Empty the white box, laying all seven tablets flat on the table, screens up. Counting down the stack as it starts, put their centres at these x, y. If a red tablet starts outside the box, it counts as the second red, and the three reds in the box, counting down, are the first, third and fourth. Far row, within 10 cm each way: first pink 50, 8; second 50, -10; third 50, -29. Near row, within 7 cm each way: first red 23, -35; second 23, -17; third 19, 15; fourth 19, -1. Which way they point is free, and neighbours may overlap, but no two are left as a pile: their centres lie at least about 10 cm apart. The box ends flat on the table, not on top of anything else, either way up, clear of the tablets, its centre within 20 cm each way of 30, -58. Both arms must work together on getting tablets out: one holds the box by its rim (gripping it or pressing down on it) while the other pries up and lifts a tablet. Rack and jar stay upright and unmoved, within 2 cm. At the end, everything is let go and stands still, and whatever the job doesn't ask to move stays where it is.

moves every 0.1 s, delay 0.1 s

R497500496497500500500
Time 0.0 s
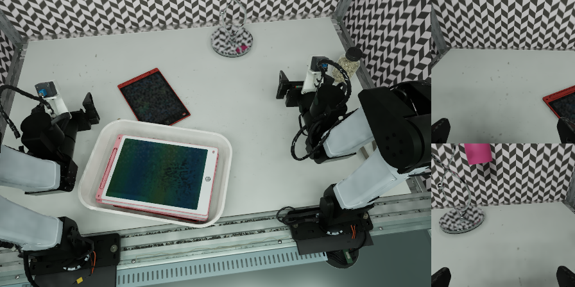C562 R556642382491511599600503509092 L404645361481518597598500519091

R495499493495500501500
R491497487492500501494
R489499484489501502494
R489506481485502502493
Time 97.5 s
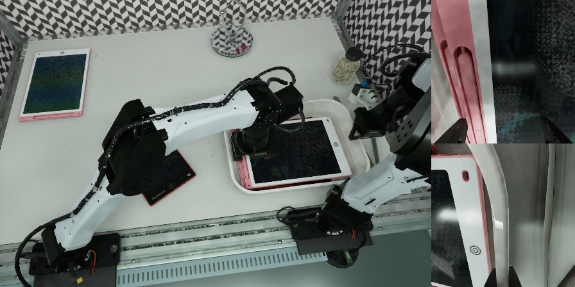C562 R592661340478598500597522513007 L524666326507600497599493513061

R495509483492500502494 L490520505
R495509483492500502494 L489523504500499503500
R495509483492500502494 L488526503499499504500
R495509483492500502494 L492525504499499502500
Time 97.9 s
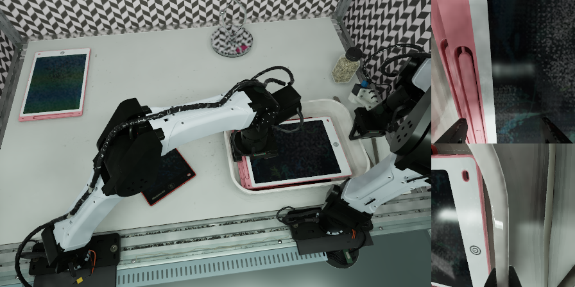C562 R592661340478598500597522513007 L524666326509600498599491513061

R495509483492500502494 L496525504499499501500
R495509483492500502494 L500525505499499500500
R495509483492500502494 L504525505499499499500
R495509483492500502494 L507525506500499497500
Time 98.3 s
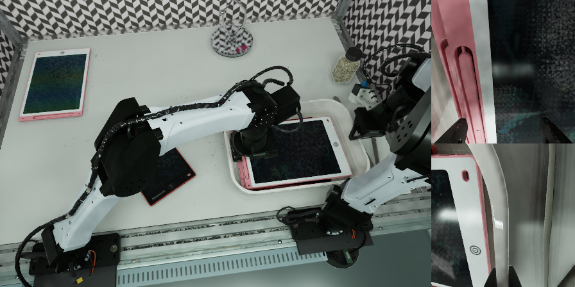C562 R592661340478598500597522513007 L524666326510600499599491513061

R495509483492500502494 L511525507500499495500
R495509483492500502494 L515525506501502496512
R495509483492500502494 L519525506501506496512
R495509483492500502494 L520524504501508497520
R495509483492500502494 L500500500500500500515
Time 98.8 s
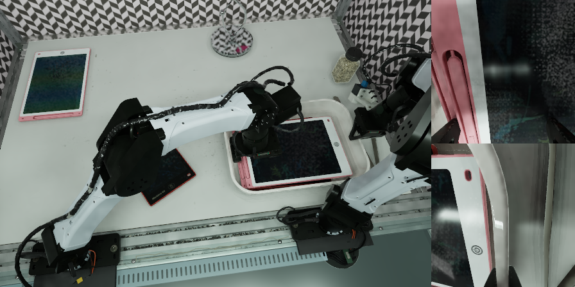C562 R592661340478598500597522513007 L526667327512599499598488514076

R495509483492500502494 L500500500500500500508
R495509483492500502494 L496502500
R495509483492500502494 L496502499
R495509483492500502494 L495502502502503502500
R495509483492500502494 L495502505504506502500
R495509483492500502494 L498506504503506502500
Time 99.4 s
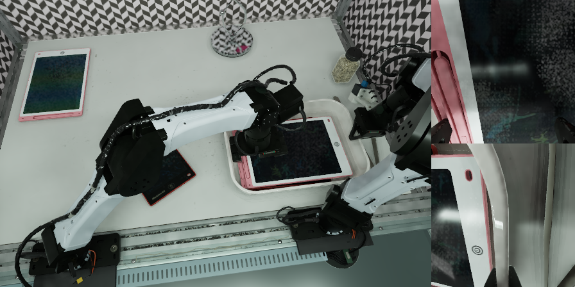C562 R592661340478598500597522513007 L528666327513599499598487512087

R495509483492500502494 L502510504503506501500
R495509483492500502494 L505514504502506500500
R495509483492500502494 L508518503502506499500
R495509483492500502494 L513516504503506497500
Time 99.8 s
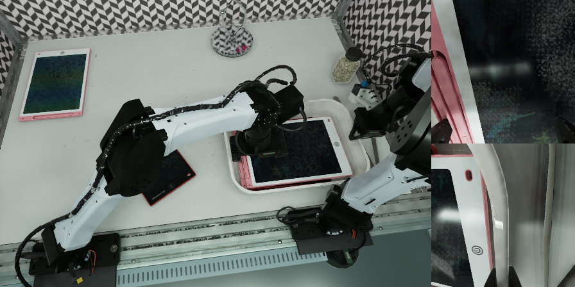C562 R592661340478598500597522513007 L528666327513599498599487509087

R495509483492500502494 L518515505503506495500
R495509483492500502494 L521514506504506494500
R495509483492500502494 L521513506504506494500
R495509483492500502494 L524512506504506493500
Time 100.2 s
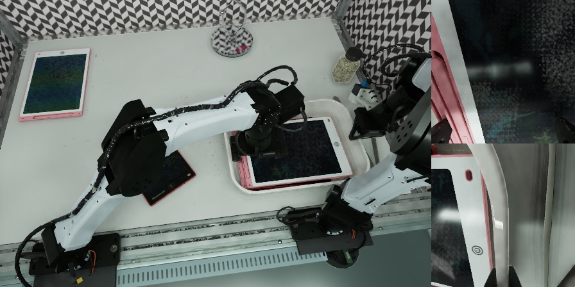C562 R592661340478598500597522513007 L528666327512599498599488507087

R495509483492500502494 L527511507505506491500
R495509483492500502494 L529510508505506490500
R495509483492500502494 L532509508506506489500
R495509483492500502494 L534508508506506488500
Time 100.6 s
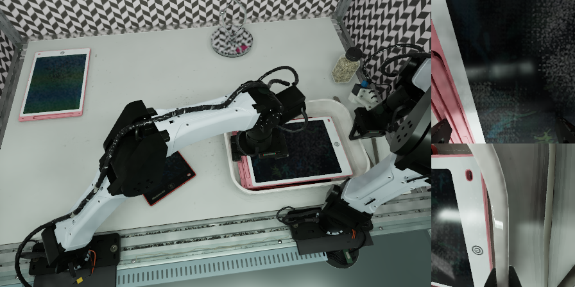C562 R592661340478598500597522513007 L528667327511599498599489506088

R495509483492500502494 L534508508506506488500
R495509483492500502494 L534508508505506487500
R495509483492500502494 L534508508505506487500
R495509483492500502494 L534508508505505487500
R495509483492500502494 L534508508505505487500
R495509483492500502494 L534508508505505487500
R495509483492500502494 L534508508505505487500
R495509483492500502494 L534508508505505487500
R495509483492500502494 L535495509507506486500
R495509483492500502494 L536482509509506484500
R495509483492500502494 L538470509511507483500
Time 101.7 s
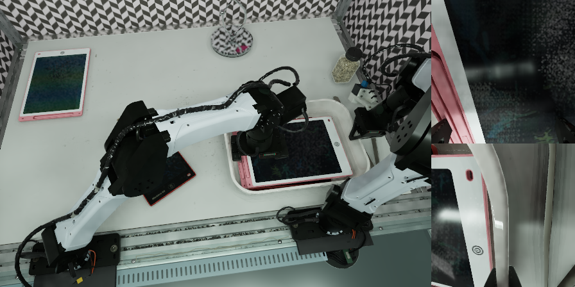C562 R592661340478598500597522513007 L528667327511599499599489505088

R495509483492500502494 L539458510513507481500
R495509483492500502494 L540446511515507479500
R495509483492500502494 L541435512516506478500
R495509483492500502494 L541437512515506477500
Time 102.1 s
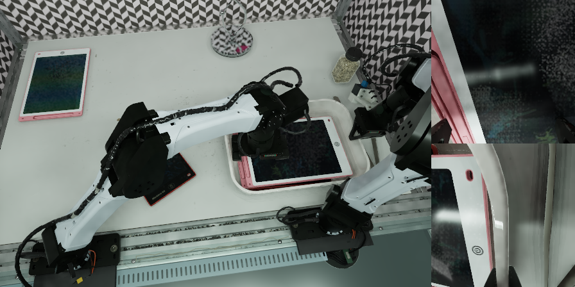C562 R592661340478598500597522513007 L528666327509600501600491502088

R495509483492500502494 L540440512514505476500
R495509483492500502494 L541447512517505477500
R495509483492500502494 L541452511521505478500
R495509483492500502494 L540457510524504479500
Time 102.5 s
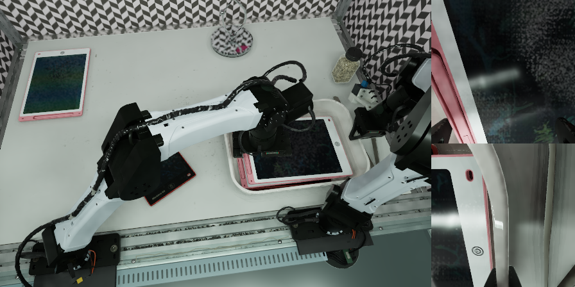C562 R592661340478598500597522513007 L528660326510599506600490500088

R495509483492500502494 L540460510525504479500
R495509483492500502494 L539461510525503479500
R495509483492500502494 L539461510525502479500
R495509483492500502494 L539461510525502480500
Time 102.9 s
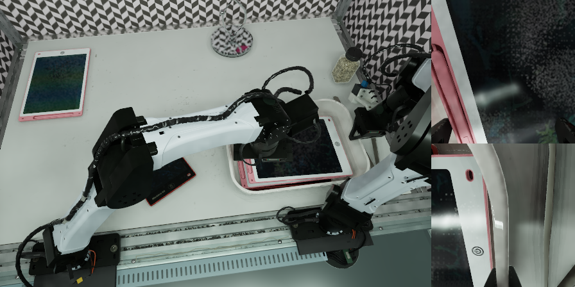C562 R592661340478598500597522513007 L529659326509597521600492495088

R495509483492500502494 L538461510524501480500
R495509483492500502494 L538461509524501480500
R495509483492500502494 L537460509524500480500
R495509483492500502494 L536460508524500480500
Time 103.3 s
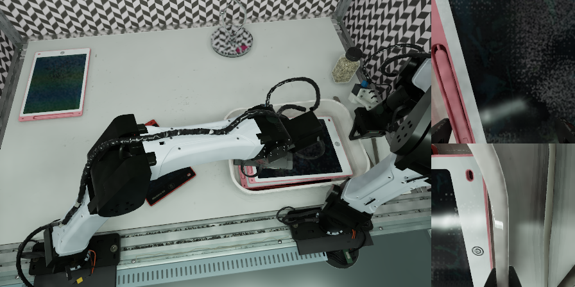C562 R592661340478598500597522513007 L529659325506593536600497492088

R495509483492500502494 L535460508523500480500
R495509483492500502494 L535456510518495475500
R495509483492500502494 L535453512513491471500
R495509483492500502494 L535450513509487467500
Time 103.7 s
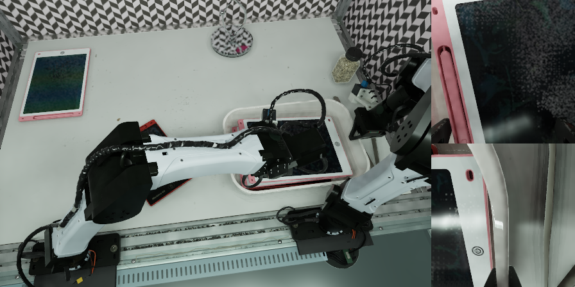C562 R592661340478598500597522513007 L529659326505587549600498494088

R495509483492500502494 L535449513507486465500
R495509483492500502494 L533450513506485464500
R495509483492500502494 L533451513505484464500
R495509483492500502494 L532450511505488464500
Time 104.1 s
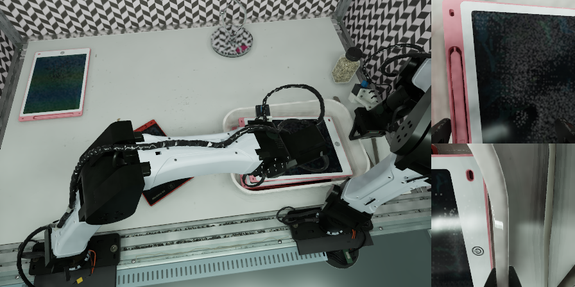C562 R592661340478598500597522513007 L529656327507585552599488506088

R495509483492500502494 L533449510505491464500
R495509483492500502494 L533447508505494464500
R495509483492500502494 L533446507505496464500
R495509483492500502494 L532446507505497464500
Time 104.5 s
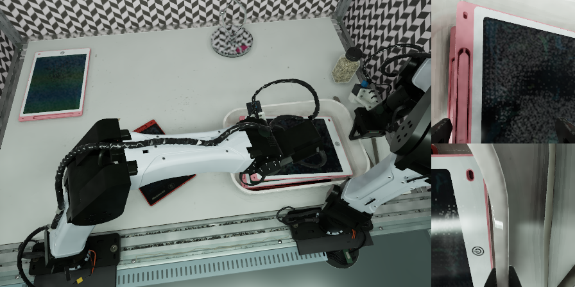C562 R592661340478598500597522513007 L529651328514583554595474515088

R495509483492500502494 L532448506504498464500
R495509483492500502494 L532448506503498464500
R495509483492500502494 L531448505503498464500
R495509483492500502494 L529450505503499463494
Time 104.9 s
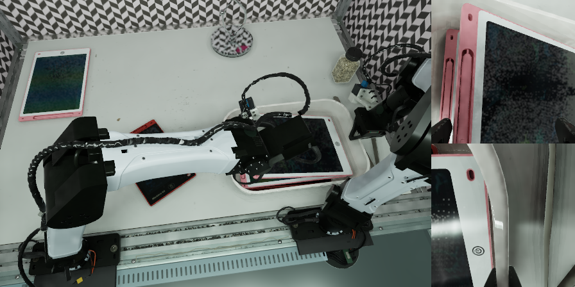C562 R592661340478598500597522513007 L529647328523580556590461518088

R495509483492500502494 L527452505503500462494
R495509483492500502494 L526453504502501461493
R495509483492500502494 L526452504502502461500
R495509483492500502494 L525452503503503461494
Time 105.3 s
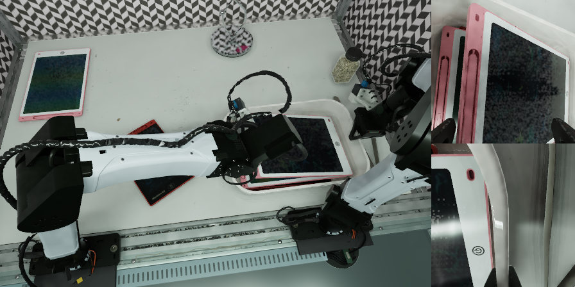C562 R592661340478598500597522513007 L528646328533576556584450520081

R495509483492500502494 L524451503503503461500
R495509483492500502494 L523451503503504461495
R495509483492500502494 L522451503503504462500
R495509483492500502494 L521451502504504462494
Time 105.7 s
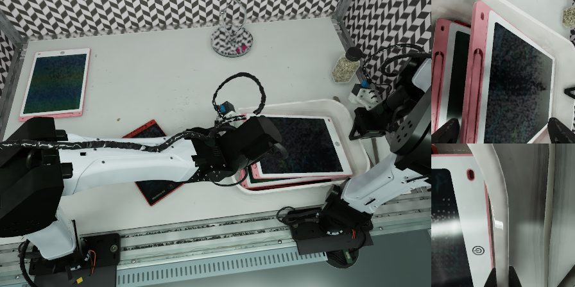C562 R592661340478598500597522513007 L526646328545570555574436520075

R495509483492500502494 L520451502504504462495
R495509483492500502494 L521460504504506465483
R495509483492500502494 L522469507504508469485
R495509483492500502494 L524477509504510471479
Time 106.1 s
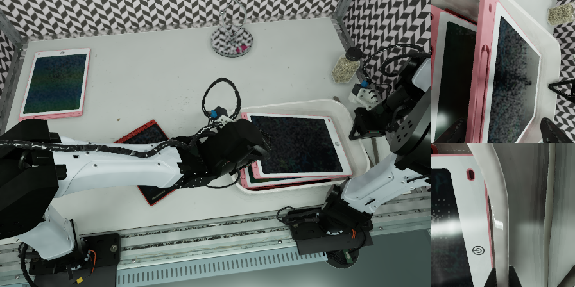C562 R592661340478598500597522513007 L526647328558562553562424520059

R495509483492500502494 L524486510505511474486
R495509483492500502494 L517489508505509479479
R495509483492500502494 L510486505507507483485
R495509483492500502494 L506477503508506485478
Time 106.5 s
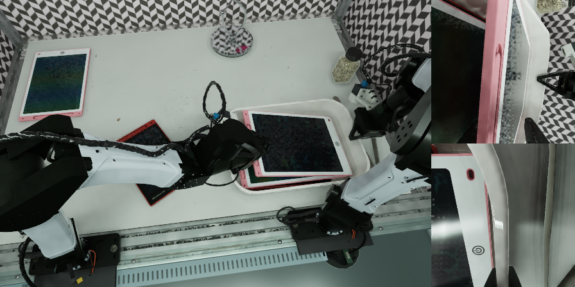C562 R592661340478598500597522513007 L530652329571553546551416517028

R495509483492500502494 L505472504509505485485
R495509483492500502494 L502476504509504487479
R495509483492500502494 L499482503508503489484
R495509482492500502494 L494492502505502495492
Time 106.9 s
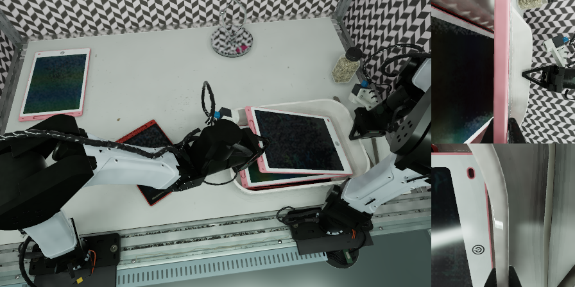C562 R592661340478598500597522512007 L532646330579541546541409510007

R495509482492500502494 L490503501502501500494
R495509483492500502494 L490484503503500498494
R495509483492500502494 L490465503505500495494
R495509482492500502494 L480447502505500494494
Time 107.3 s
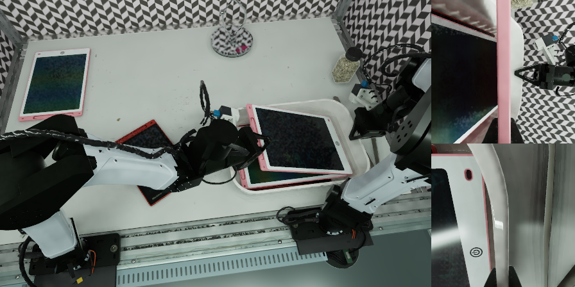C562 R592661340478598500597522512007 L532645329580538546539408509006

R495509483492500502494 L471431501506500493494
R495509483492500502494 L467419500507500490494
R495509483492500502494 L478430501508500489494
R495509482492500502494 L479431499508501488494
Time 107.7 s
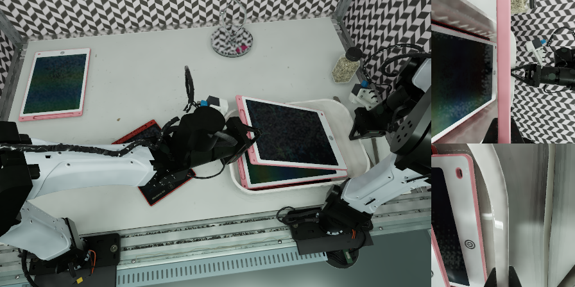C562 R592661340478598500597522512007 L524633329579539547539408510006

R495509483492500502494 L487452499507501491494
R495509483492500502494 L491461501507501492494
R495509483492500502494 L496463502508501490494
R495509483492500502494 L499464503508501490494
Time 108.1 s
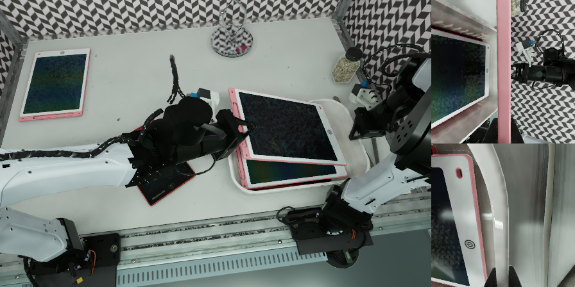C562 R592661340478598500597522512007 L520628328579540546539409511006

R495509483492500502494 L499462504509501489494
R495509482492500502494 L499461504509500489494
R495509483492500502494 L500459504509500488494
R495509483492500502494 L500459504509500488494
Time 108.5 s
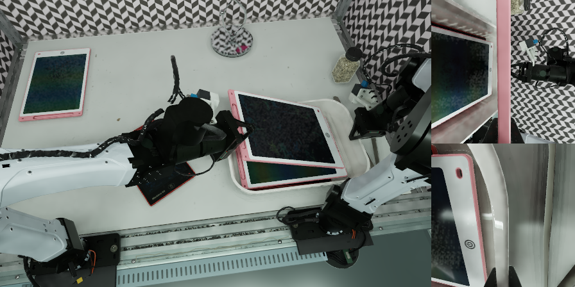C562 R592661340478598500597522512007 L520628328579541545541409511006

R495509483492500502494 L500458504509500487494
R495509483492500502494 L500458505510500487494
R495509483492500502494 L500458505510500487494
R495509483492500502494 L500458505510500487494
R495509483492500502494 L501458505510500487494
R495509483492500502494 L500458505510500487494
R495509483492500502494 L501459504509500488494
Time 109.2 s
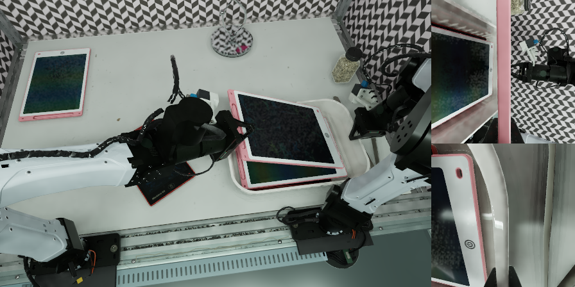C562 R592661340478598500597522512007 L520628328579541546541409511006

R495509482492500502494 L501461504509500488494
R495509483492500502494 L502463504508500488494
R495509483492500502494 L502463504508500488494
R495509483492500502494 L502463504508500488494
R495509483492500502494 L502463504508500488494
R495509483492500502494 L502463504508500488494
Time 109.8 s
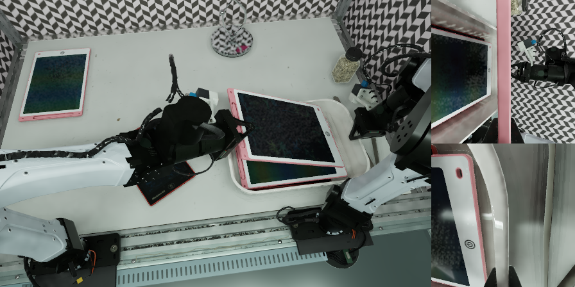C562 R592661340478598500597522512007 L519627328579540546540409510006

R495509483492500502494 L502465504508500489494
R495509483492500502494 L503472503507500490494
R495509482492500502494 L503481502505501493494
R495509482492500502494 L503489502503501495494
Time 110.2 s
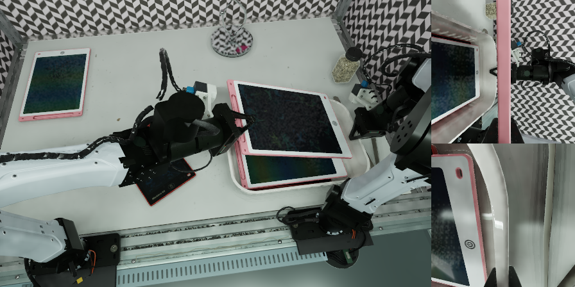C562 R592661340478598500597522512007 L519620328582532548534406505006

R495509483492500502494 L502492501502500496494
R495509483492500502494 L503492501502500496494
R495509483492500502494 L503492501502500496494
R495509482492500502494 L503491501502500496494
R495509483492500502494 L504490501502501496494
R495509483492500502494 L505490501502501495494
R495509483492500502494 L505490501502501495494
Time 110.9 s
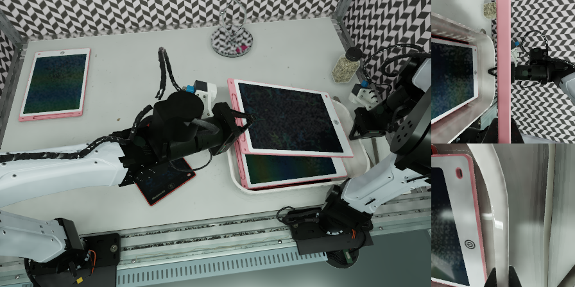C562 R592661340478598500597522512007 L519620328582532547534406505006

R495509482492500502494 L505490502503500496494
R495509483492500502494 L504491502503500496494
R495509483492500502494 L504491502502500496494
R495509483492500502494 L504491502502500496494
R495509483492500502494 L504491502502500496494
R495509483492500502494 L504491502502500496494
R495509483492500502494 L504491502502500496494
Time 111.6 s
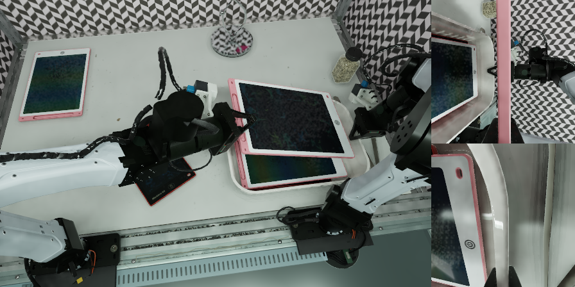C562 R592661340478598500597522512007 L520620328582532547533406505006

R495509483492500502494 L504492502502500496494
R495509483492500502494 L503494502502500497494
R495509483492500502494 L503497501
R495509483492500502494 L502500501
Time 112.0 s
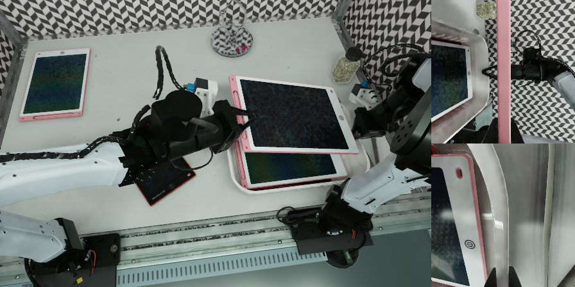C562 R592661340478598500597522512007 L520617329583528548530405503006

R495509483492500502494 L502502501
R495509482492500502494 L502502501
R495509482492500502494 L502502501
R495509483492500502494 L502503501
R495509483492500502494 L502503501
R495509483492500502494 L502503501
R495509483492500502494 L502503501
R495509482492500502494 L502503500
R495509482492500502494 L501503501
R495509483492500502494 L501503500
R495509482492500502494 L501503500
R495509483492500502494 L501503500
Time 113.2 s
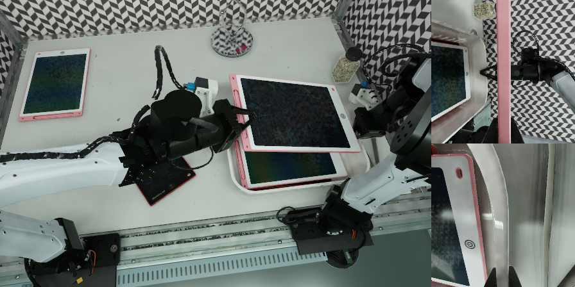C562 R592661340478598500597522512007 L520617329584527548529404503006

R495509483492500502494 L501503500
R495509483492500502494 L501503500
R495509483492500502494 L489497508499496501494
R495509483492500502494 L476491515499491501494
R495509483492500502494 L476491514499491501494
R495509483492500502494 L468491517499489500494
R495509483492500502494 L464495519499487500494
R495509483492500502494 L457502523497484501494
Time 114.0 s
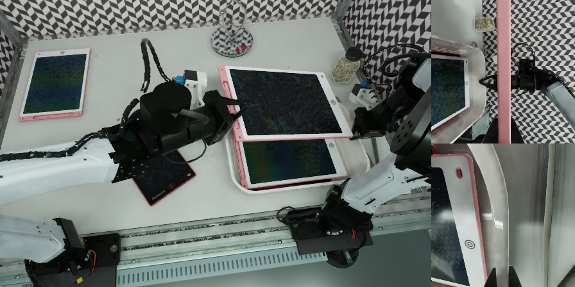C562 R592661340478598500597522512007 L513613334580525555528404503006

R495509483492500502494 L466506517497487502494
R495509483492500502494 L467506518496486502494
R495509483492500502494 L465507520496485502494
R495509483492500502494 L460507523496483501494
